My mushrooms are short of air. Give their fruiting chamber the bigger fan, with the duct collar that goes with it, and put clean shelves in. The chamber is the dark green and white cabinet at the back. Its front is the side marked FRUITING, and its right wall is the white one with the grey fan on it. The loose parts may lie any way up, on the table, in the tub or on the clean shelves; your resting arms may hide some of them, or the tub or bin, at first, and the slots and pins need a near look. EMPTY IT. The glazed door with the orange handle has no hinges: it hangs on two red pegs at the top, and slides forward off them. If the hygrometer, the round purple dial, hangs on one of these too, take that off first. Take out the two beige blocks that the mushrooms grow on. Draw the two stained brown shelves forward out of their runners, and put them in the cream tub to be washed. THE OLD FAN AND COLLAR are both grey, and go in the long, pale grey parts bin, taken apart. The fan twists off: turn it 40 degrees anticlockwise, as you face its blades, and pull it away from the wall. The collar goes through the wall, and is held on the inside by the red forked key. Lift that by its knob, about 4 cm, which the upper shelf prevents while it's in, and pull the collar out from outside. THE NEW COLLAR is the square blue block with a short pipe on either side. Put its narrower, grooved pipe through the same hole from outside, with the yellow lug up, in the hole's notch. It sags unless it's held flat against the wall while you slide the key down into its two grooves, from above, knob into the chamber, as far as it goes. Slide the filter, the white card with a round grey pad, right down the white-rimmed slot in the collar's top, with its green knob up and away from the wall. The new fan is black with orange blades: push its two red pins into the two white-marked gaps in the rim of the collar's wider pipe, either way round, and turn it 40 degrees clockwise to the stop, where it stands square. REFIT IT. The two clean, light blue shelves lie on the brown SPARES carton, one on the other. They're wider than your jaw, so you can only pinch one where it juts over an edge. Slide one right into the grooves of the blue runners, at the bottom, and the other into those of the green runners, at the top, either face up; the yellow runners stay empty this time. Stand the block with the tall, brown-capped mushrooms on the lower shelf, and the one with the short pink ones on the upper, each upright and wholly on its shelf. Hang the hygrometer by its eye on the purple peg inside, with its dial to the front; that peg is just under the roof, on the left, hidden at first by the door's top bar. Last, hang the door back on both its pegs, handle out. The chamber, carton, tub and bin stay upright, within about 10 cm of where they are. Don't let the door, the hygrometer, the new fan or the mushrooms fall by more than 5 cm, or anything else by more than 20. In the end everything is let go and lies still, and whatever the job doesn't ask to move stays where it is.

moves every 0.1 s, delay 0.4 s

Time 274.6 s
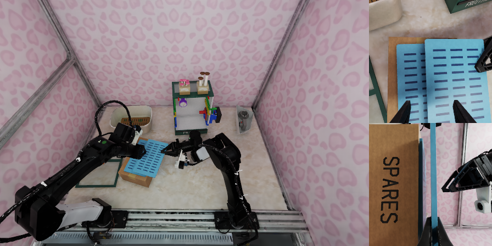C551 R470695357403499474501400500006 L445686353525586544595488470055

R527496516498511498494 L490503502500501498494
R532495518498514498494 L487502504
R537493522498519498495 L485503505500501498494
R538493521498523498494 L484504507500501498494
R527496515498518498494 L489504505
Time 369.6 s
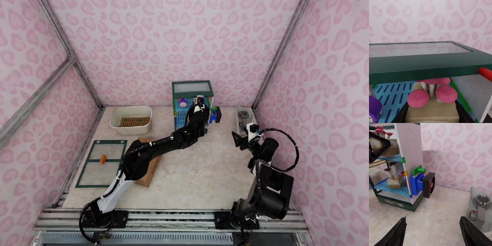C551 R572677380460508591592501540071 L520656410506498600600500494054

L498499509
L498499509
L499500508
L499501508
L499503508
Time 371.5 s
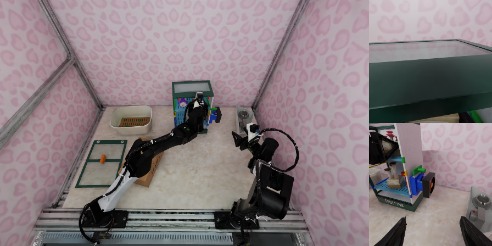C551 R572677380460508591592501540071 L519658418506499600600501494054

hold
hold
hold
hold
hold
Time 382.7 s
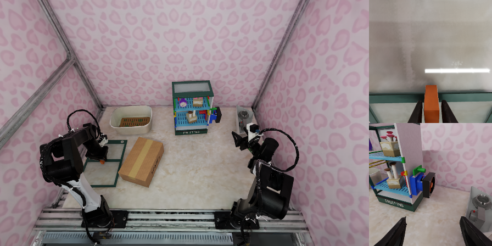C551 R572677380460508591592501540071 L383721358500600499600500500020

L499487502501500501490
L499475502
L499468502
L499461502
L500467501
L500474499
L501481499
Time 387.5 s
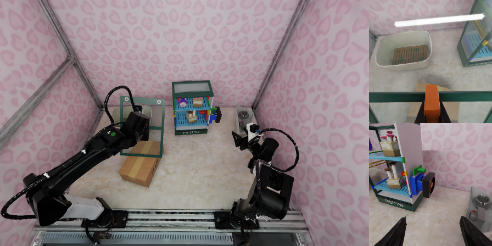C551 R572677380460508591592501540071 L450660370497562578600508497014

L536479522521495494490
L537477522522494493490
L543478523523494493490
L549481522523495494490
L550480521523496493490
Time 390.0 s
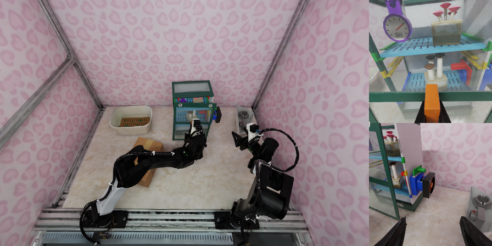C551 R572677380460508591592501540071 L512678390493506600600508506014

L501495511505500494490
L503495507505501495490
L504494504505501495490
L505494503505501494490
L505494503505501494490
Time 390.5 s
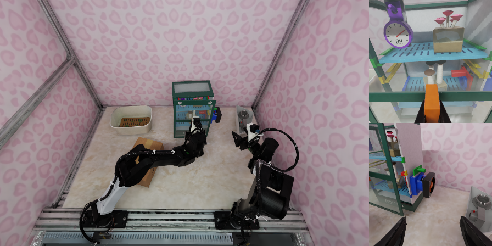C551 R572677380460508591592501540071 L512676393492505600600505508014

L505494503505501494490
L504494502504501494490
L502493501504501495490
L501492501503501495490
L501493501502501496490
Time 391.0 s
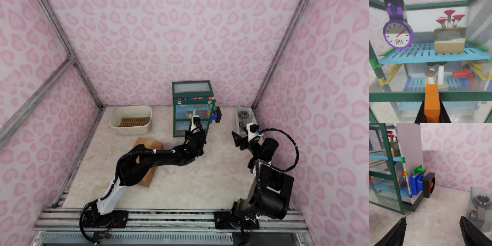C551 R572677380460508591592501540071 L512676394491504600599505509014

L500497501
hold
hold
hold
hold
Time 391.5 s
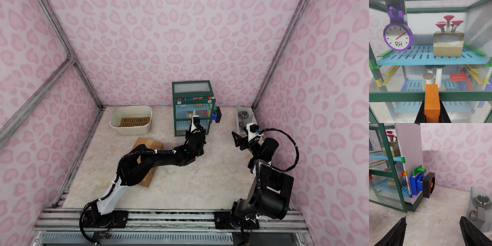C551 R572677380460508591592501540071 L512675394492501600600501508014

hold
L500501503
L500502506
L500502509
L500504510
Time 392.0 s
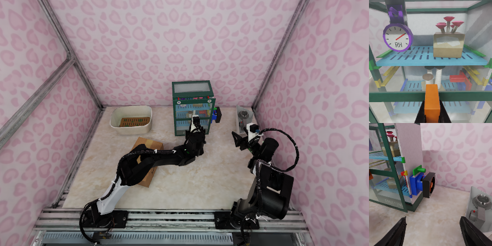C551 R572677380460508591592501540071 L512675395492501600600500508014

L500508511
L501511510
L502511510499500503490
L499511511502501503490
L496512512505501504490
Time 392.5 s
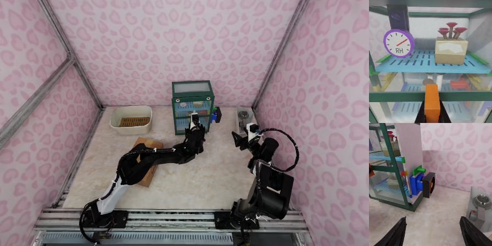C551 R572677380460508591592501540071 L512673397492500600600497508014

L495513513507500505490
L494513514507499505490
L494513514505498506490
L494509512504498505490
L493504512502498504490
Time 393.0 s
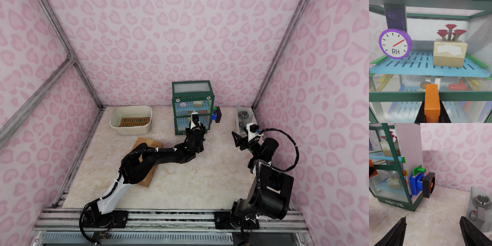C551 R572677380460508591592501540071 L513673399492496600600495507014

L492503512502499503490
L492503512501499503490
L492503511
L492503511
L492503511
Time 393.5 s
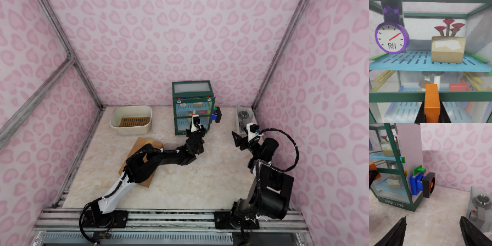C551 R572677380460508591592501540071 L513676400492491599600497508014

L492503511
L492503511
L492503513
L492503514
L500500500500500500490
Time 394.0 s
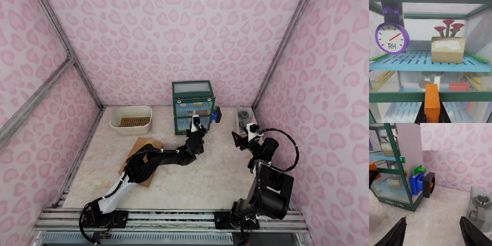C551 R572677380460508591592501540071 L513676400492490599600497508014

hold
L499500500
L499500499
L499500498
L498500497
L498500496
L498501495
L498500494
L498500495
L498500495
L499500495
L499500492498500501490
L499500489497500501490
L500497488496500501490
L501490486496500500490
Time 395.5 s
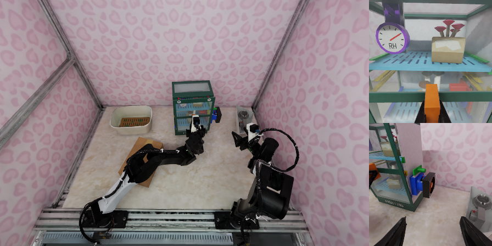C551 R572677380460508591592501540071 L513676400492490599600497508014

L500484485495500500490
L499481487496500499490
L501483488
L502486490
L502487491
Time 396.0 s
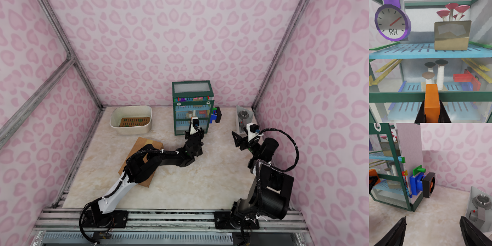C551 R572677380460508591592501540071 L512680399491494599600501509014

L502487492
L502487492
L502487493
L502489494
L500493497
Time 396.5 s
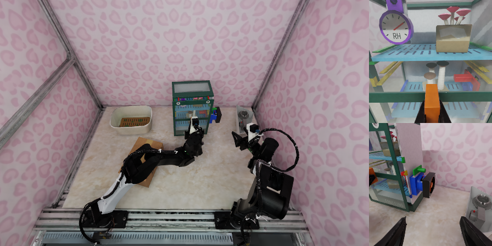C551 R572677380460508591592501540071 L511679398491496600600501509014

hold
L499505501
L500506501
L500506501
L500505501
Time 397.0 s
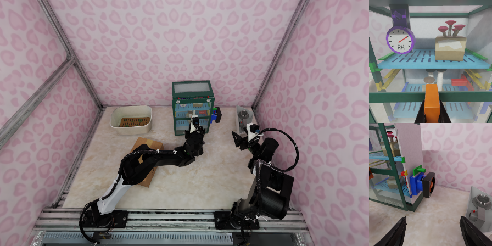C551 R572677380460508591592501540071 L512674395491496600600499509014

L500505501
L501505501
L501505501
L501504501
L501504501
L501504500
L501504500
L501504501
L501504501
L501504500
L501504500
L501504500
L500504501
L501503501
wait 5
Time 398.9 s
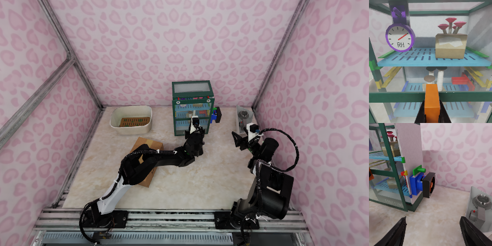C551 R572677380460508591592501540071 L512676395491497600600500509014

L501496500
L502494501501501499490
L502494501
L502494501
L502494500
L502495500
L502494501
L502495501
L501495500
L501498500
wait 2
L498500502
L497501505
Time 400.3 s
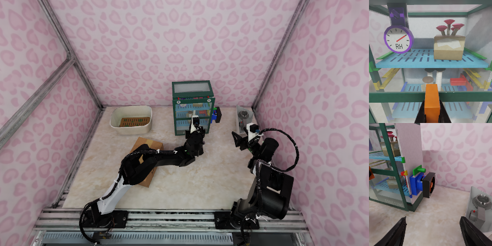C551 R572677380460508591592501540071 L512675396492496600600499508014

L497501505
L497502505
L496503507
L495503509
L495504512
L496504511
L497506511
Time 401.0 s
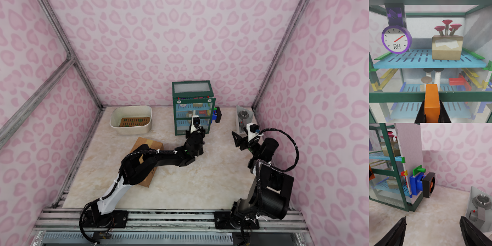C551 R572677380460508591592501540071 L513675396493496600600499507014

L497507511
L496507510
L495506511
L495506512
L497505511
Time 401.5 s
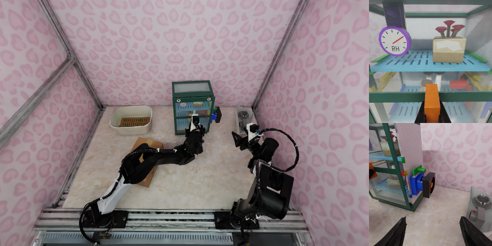C551 R572677380460508591592501540071 L513674398493495600600499506014

L498506508
L498506505
L497505504
L497506504
L497505504
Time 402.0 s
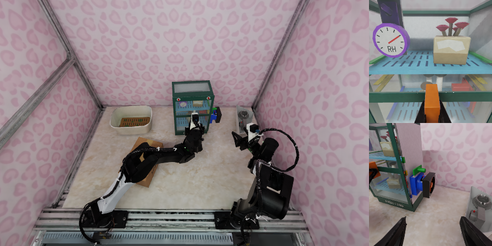C551 R572677380460508591592501540071 L512675401493495600600499507014

L497505503
L498505503
L498503502
L498502502
L498502502
L498502502
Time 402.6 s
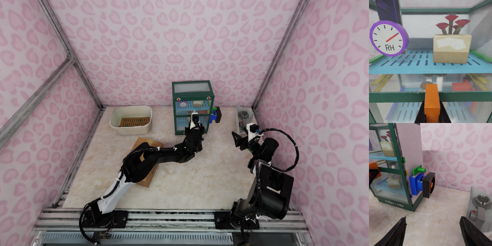C551 R572677380460508591592501540071 L512676402493496600600500507014

L498502502
L498502502
L500500500
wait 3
L500500502
L500501503499500500490
L500501505498500499490
L500501506
L500501505
L500500500500500500490
hold
hold
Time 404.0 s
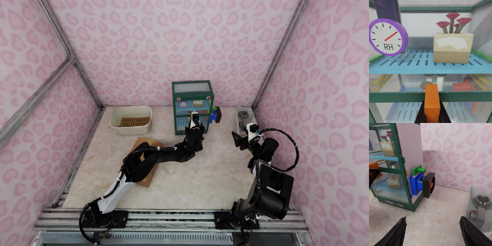C551 R572677380460508591592501540071 L512676402492497600600499508014

hold
L500500500500500500529
L500500500500500500529
L500501500500500500522
L503503497
L505504495
L505505495
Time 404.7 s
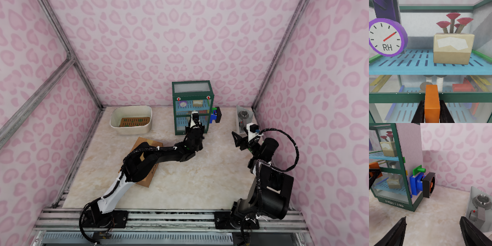C551 R572677380460508591592501540071 L512675403492497600600498508030

L505498483499501501500
L504492472500501499500
L504492466
L501485465
L492476467503502496500
L483474467503504496500
L477475467502507497500
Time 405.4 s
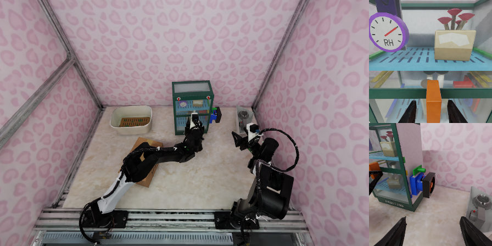C551 R572677380460508591592501540071 L513678401493498600600500507041

L478475469503509497500
L482476473503510496500
L491479480503508496500
L495481483502508497500
L495484484502507497500
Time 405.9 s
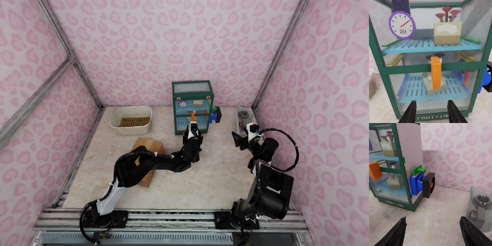C551 R572677380460508591592501540071 L509679388499500600600502501041

L492486483502507498500
L493483485502506497500
L494483486502505497500
L494482487502505497500
L494484487502505497500
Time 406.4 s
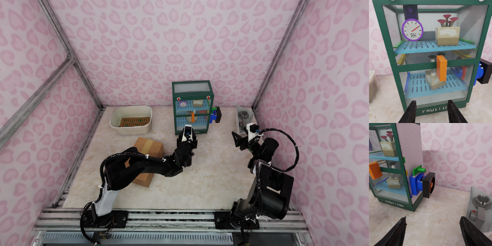C551 R572677380460508591592501540071 L505678382508500600600502492041

L493485487502505497500
L495485489502503497500
L496485491502502497500
L498485493502501497500
L497486494502501497500
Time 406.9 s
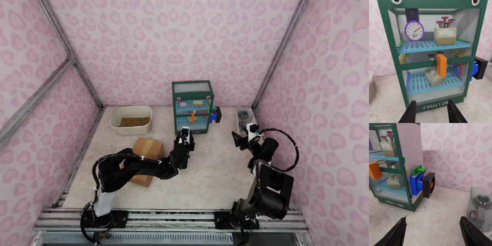C551 R572677380460508591592501540071 L503677379514500599599502486041

L497486494502501497500
L497486494502501497500
L497487495501501497500
L498492497
L499498499
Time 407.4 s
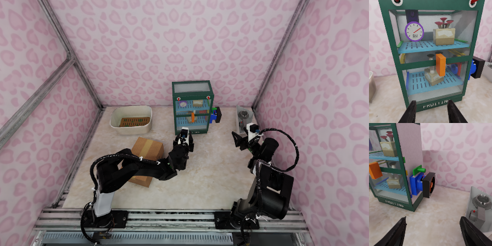C551 R572677380460508591592501540071 L503676377515500599599502485041

L500504500
L500505500
L500504500
L501503501
L501503501
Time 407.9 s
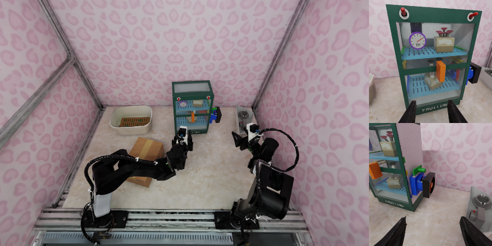C551 R572677380460508591592501540071 L502672376516497599599499484041

L501503501
L501503501
L501503501
L500503501
L501502501
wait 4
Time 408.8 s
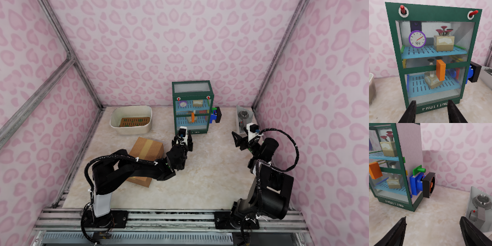C551 R572677380460508591592501540071 L502673376516498599599499484041

hold
hold
hold
hold
hold
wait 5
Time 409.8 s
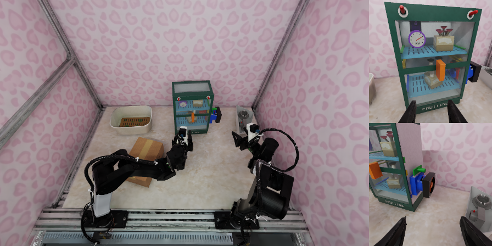C551 R572677380460508591592501540071 L502673376516498599599499484041

hold
hold
hold
hold
hold
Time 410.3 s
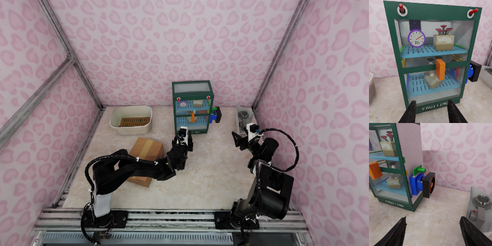C551 R572677380460508591592501540071 L502673376516498599599499484041

done
